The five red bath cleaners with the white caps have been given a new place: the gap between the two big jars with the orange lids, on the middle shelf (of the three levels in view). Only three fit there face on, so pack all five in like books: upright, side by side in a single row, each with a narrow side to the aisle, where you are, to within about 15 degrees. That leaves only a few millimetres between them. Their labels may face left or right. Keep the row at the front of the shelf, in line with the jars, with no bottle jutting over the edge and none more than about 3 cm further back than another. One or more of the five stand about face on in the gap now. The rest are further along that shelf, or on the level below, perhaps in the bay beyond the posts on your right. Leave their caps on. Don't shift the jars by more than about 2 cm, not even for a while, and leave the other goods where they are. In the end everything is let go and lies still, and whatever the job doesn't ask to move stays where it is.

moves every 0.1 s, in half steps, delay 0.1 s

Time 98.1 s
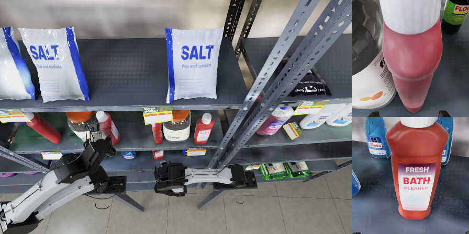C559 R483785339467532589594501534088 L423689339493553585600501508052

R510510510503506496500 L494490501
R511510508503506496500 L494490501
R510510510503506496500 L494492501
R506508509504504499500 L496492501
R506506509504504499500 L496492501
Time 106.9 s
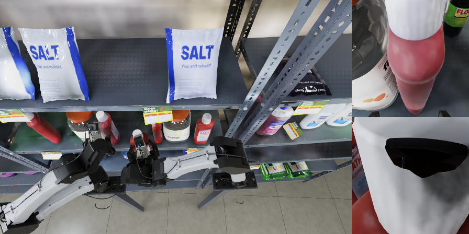C559 R464689333468532589594497534075 L423688339492552585600501509052

R519430528510508512490
R520426524511510515490
R520426522511512517490
R520426522511512517490
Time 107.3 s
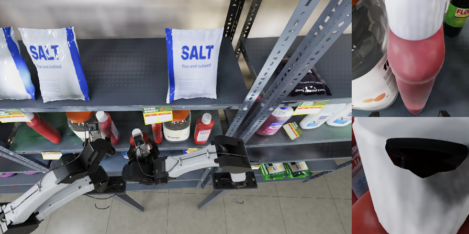C559 R464689334467533589593495536075 L423688339492552585600501509052

R520426522511514517490
R522426523511514517490
R520426522511514517490
R520424522511514517490
R520424522511514518490
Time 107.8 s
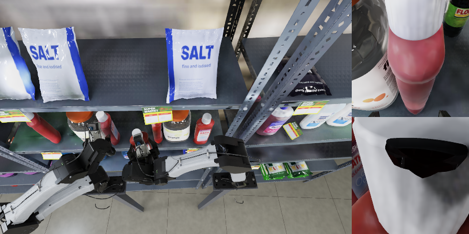C559 R464689334468533589593494536075 L423688339492552585600501509052

R518424522511514518490
R518424522511514518490
R518422522511514518490
R516406524516522524490
R513390525518530530490
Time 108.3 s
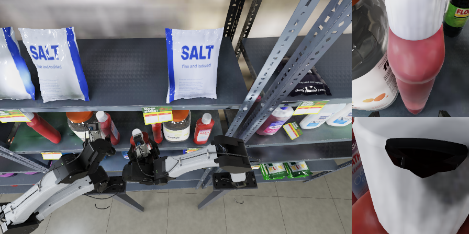C559 R465690334469534589593492536075 L423688339492552585600501509052

R508376530520532533490
R499372533521530535490
R503406535516516524490
R506440538510502512490
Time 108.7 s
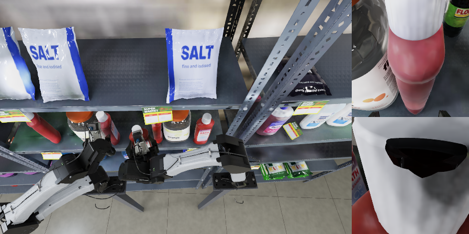C559 R464682335472531591595497530075 L423688339492552585600501509052

R508454540507494506490
R514460542507488497490
R505444544507484504490
R499434547509482508490
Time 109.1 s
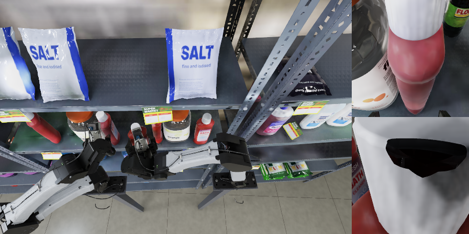C559 R461685339465531588593499537075 L423688339492552585600501509052

R494434550509482508490
R492440547509484506490
R496442538507488506490
R498444530507492507490
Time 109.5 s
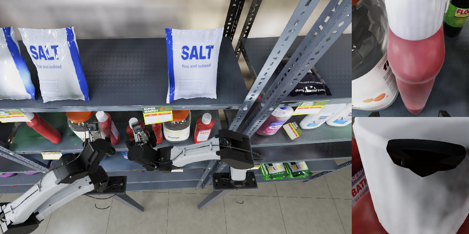C559 R459686346455531584588498548075 L423688339492552585600501509052

R497444526506494511490
R497444526505498515490
R499448526505500513490
R501450525505502513490
